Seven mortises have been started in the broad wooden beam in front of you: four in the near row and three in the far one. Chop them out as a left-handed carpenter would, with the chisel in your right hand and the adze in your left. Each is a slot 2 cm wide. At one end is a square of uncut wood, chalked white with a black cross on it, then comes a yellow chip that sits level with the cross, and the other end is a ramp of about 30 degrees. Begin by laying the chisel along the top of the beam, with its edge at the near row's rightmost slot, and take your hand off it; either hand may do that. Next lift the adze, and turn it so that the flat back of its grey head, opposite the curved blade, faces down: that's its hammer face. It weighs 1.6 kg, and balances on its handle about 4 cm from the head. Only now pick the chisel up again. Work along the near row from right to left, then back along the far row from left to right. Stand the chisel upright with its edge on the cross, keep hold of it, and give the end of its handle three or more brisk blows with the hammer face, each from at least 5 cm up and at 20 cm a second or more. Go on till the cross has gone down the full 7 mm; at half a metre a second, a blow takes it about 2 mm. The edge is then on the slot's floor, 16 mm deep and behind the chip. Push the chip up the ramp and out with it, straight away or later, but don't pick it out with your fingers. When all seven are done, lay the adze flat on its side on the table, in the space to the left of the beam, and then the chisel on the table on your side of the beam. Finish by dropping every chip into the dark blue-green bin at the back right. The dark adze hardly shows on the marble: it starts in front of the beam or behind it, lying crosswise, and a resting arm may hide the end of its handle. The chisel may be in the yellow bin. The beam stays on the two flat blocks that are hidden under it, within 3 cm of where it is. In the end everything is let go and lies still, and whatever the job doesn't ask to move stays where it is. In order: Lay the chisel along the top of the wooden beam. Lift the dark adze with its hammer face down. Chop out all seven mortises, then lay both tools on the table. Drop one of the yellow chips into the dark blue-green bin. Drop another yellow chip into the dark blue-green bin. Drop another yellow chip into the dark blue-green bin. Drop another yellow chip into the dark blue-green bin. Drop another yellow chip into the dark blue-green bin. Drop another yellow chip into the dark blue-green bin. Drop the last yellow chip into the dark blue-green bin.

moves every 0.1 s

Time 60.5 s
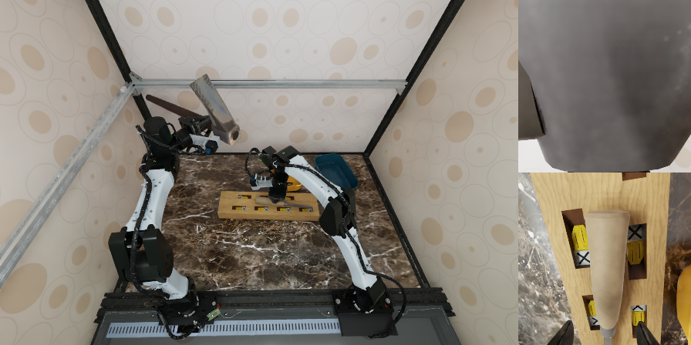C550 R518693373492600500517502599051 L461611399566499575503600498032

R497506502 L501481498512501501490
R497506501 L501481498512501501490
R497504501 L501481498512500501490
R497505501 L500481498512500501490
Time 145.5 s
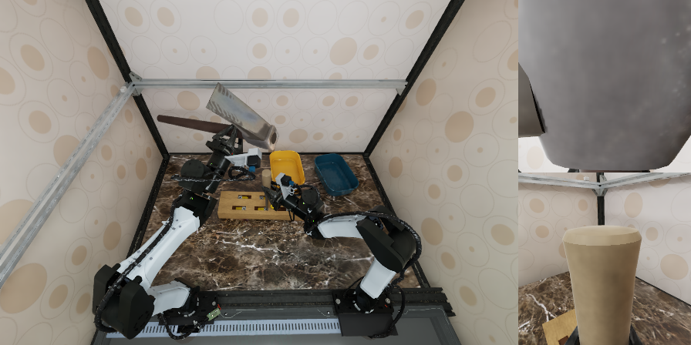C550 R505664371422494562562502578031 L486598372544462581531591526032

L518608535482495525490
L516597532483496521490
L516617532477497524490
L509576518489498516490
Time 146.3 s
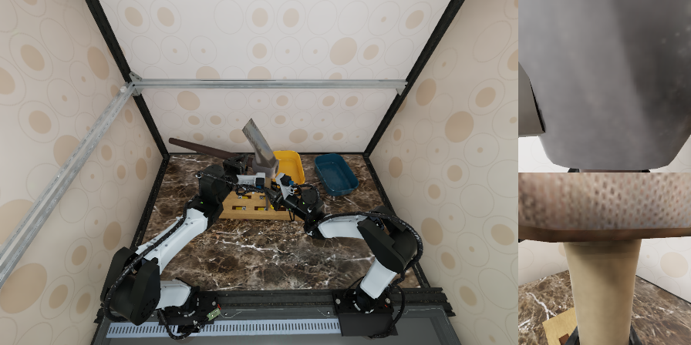C550 R506664371422495562562502578031 L490639381546506588501600493032

L501492503511499501490
L501492502511500500490
L501493502510500499490
L501493502509500498490
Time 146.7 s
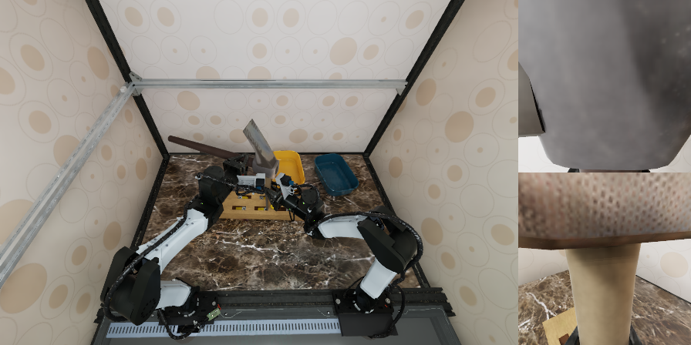C550 R506664371422495562562502578031 L490638381546503589500600496032

L501493503508500499490
L501493503507500499490
L501493502506499499490
L498460496512500492490
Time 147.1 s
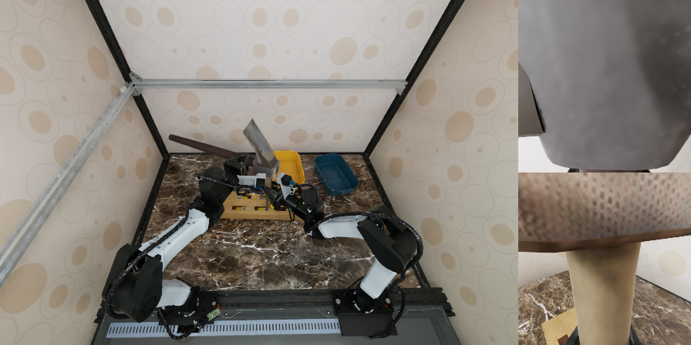C550 R506664371423495563563503577031 L491638382547500588501600500032

L488389478527501475490
L489390478527502476490
L489392478526501476490
L489393478526502477490
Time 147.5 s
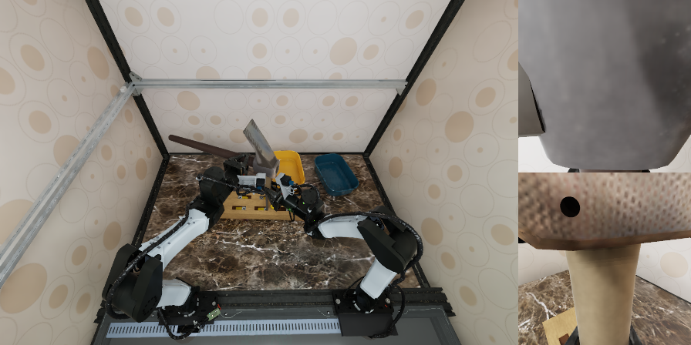C550 R506664371422495562562502578031 L491638382547500588501600499032

L489393478526502477490
L489393478526502477490
L489392478527502477490
L489394478527502477490
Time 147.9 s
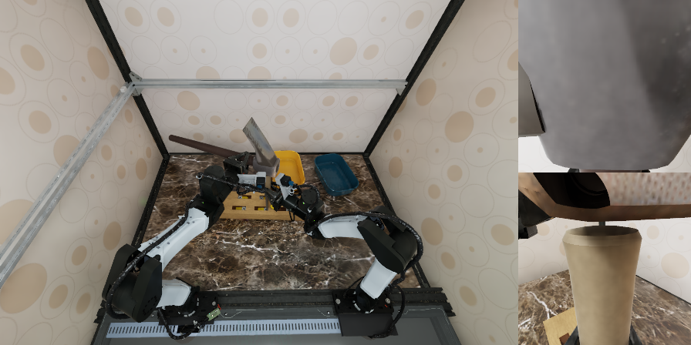C550 R505664370421496562562501579031 L491636382547500589503600498032

L489397477528502478490
L476337449543505464490
L477351452541504467490
L480375458537503472490
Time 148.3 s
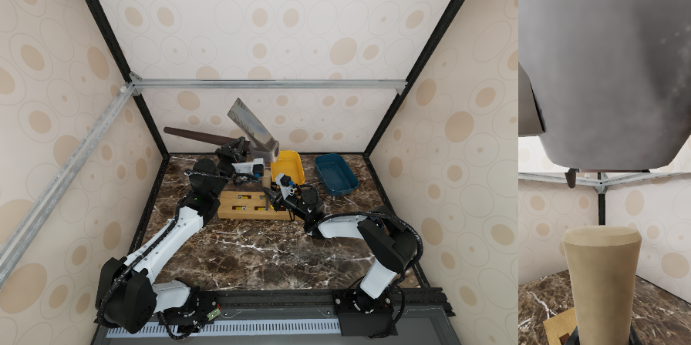C550 R505664370421496562562501579031 L488611377546479586521597512032

L477383450539503473490
L484422464530503481490
L491453479521502487490
L496477490514501492490
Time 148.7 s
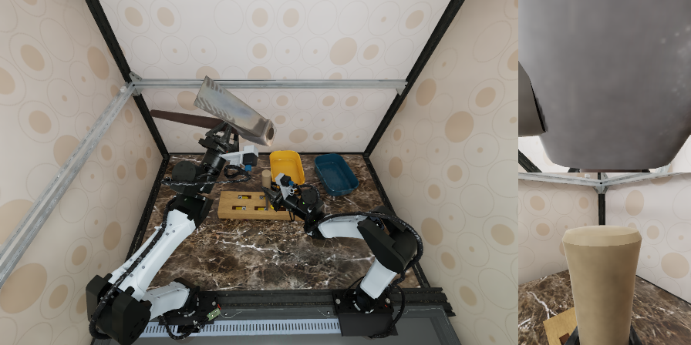C550 R505664370421496562562501579031 L483588367542453578537587532032

L500491498509500495490
L502497502507500497490
L501498502507500497490
L501497502507500497490
L501496501507500497490
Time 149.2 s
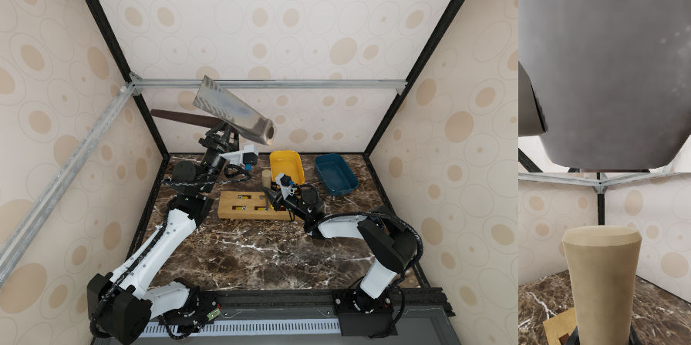C550 R506664370422495562562502578031 L484588368542453578537587532032

L499493498508500496490
L497488492510500495490
L494481486511500495490
L492477482512500494490
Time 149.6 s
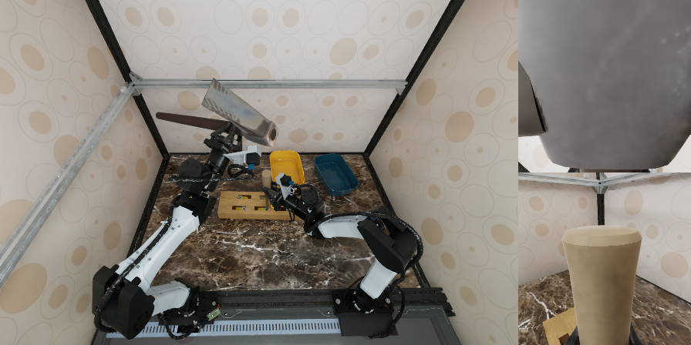C550 R506664370422495562562502578031 L485592371543457579536589529032

L491474482513500494490
L491473482513500494490
L491472481514500494490
L491471481514500493490
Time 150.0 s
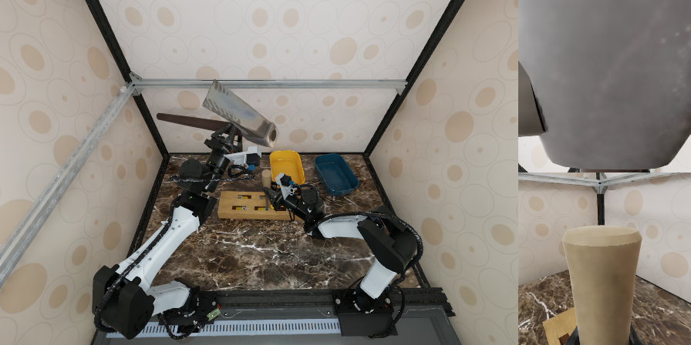C550 R506664370422495562562502578031 L486593371543458580536589528032

L491470481514500493490
L491469481514500493490
L491468480514500493490
L491468481514500493490
L498497496507498500490
L511563525492495515490
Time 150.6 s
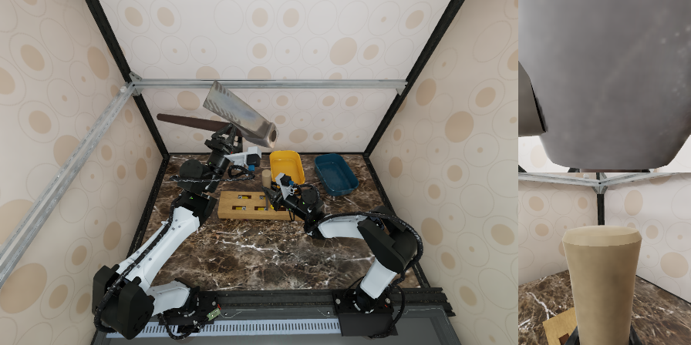C550 R506664370422495562562502578031 L486594371543458580535589528032

L520631543477493531490
L518619539479494529490
L516618536478496528490
L509568521489498517490
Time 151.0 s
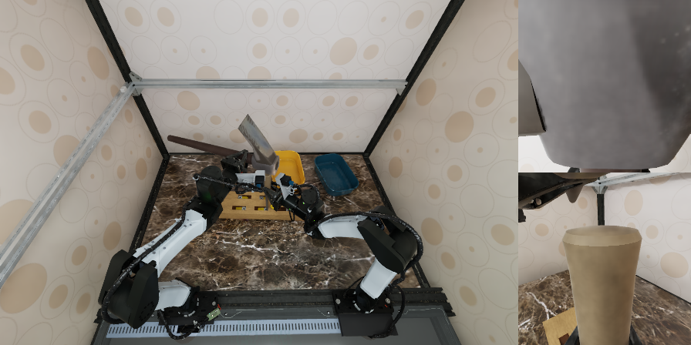C550 R506665371422496562562502578031 L490637381546501589506600496032

L503511508504499506490
R499497500 L501480503514499503490
R499497500 L501480503513499503490
R499497500 L501481503513500502490
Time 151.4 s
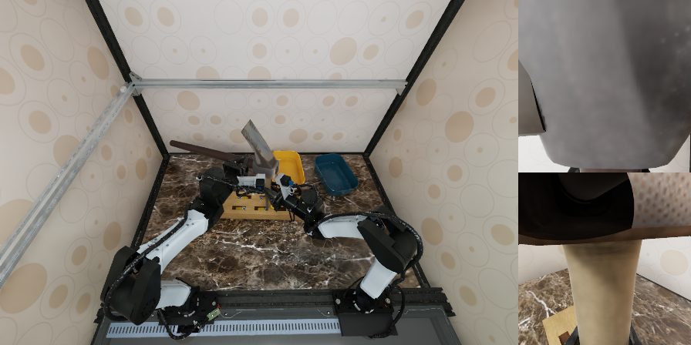C550 R506665371422497562562502578031 L490640381546504589504600493032

R499497500 L501481503513500502490
R499497500 L501481503512500501490
R499497500 L500482503511500500490
R499497500 L500483503510499499490
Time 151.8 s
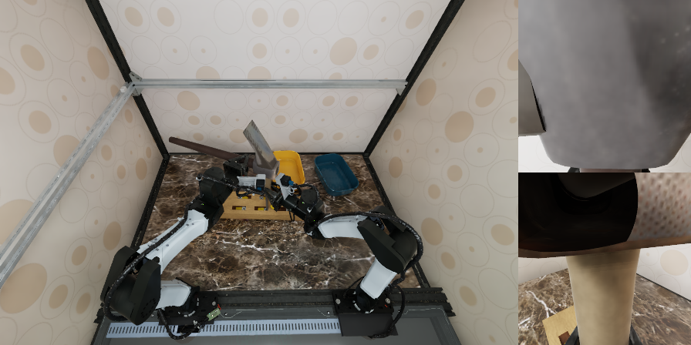C550 R506665371422497562562502578031 L491639381547503588500600497032

R499497500 L501484503509500498490
R499497500 L501484503508500497490
R499497500 L500485503508499497490
R499497499 L500485501507499497490
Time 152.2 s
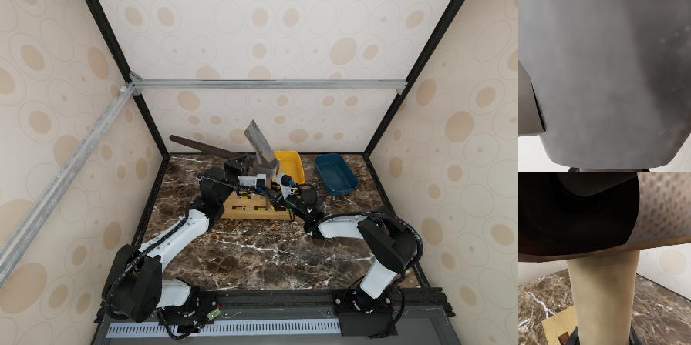C550 R506665371423497563563503578031 L491639381547501588500600498032

R499497499 L499485501507499497490
R498497499 L498485501506499497490
R498497499503499501490 L498485501506499497490
R498497499 L499485500506499497490
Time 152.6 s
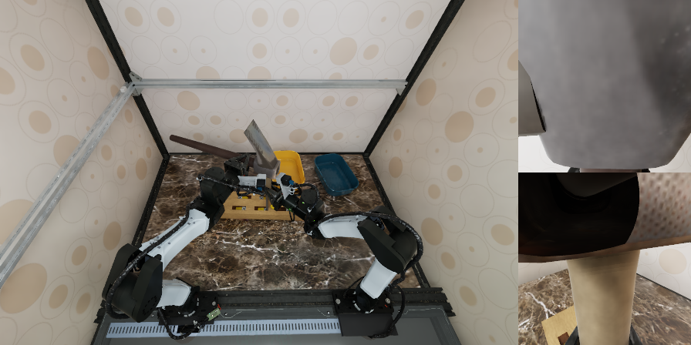C550 R506665371423497563563504577031 L491639382547501588500600499032

R498497499 L499485500506499497490
R499497498 L498485500506499497490
R499497498 L498485500506499497490
R499497498 L499485499506500497490
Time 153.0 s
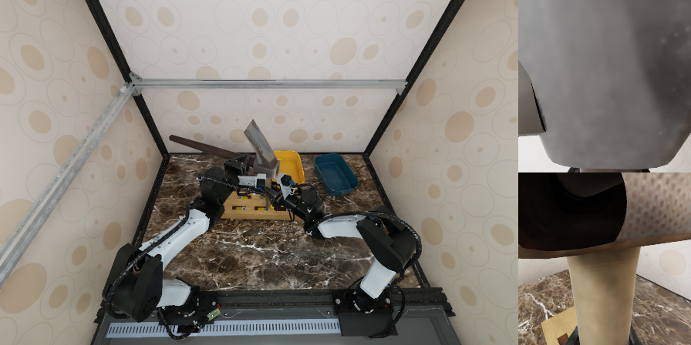C550 R506665371423496563563504577031 L491639382547501588500600499032

R499497498 L499485499506500497490
R499497498 L499485499506500497490
R499497498 L500485499506500497490
R499497498 L500485499506500497490
R499498498 L499485499506500497490
R499500498 L499485499506500497490
